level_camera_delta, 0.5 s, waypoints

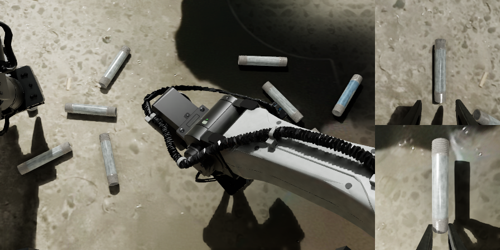R 76 626 205, 22 94 26, 64 6 -77, 19. L -311 627 330, -17 89 43, 92 -2 40, 42. Camera 682, 0 92 40, 100 0 0

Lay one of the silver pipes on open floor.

R394490632508402493481 L500500500500500500501
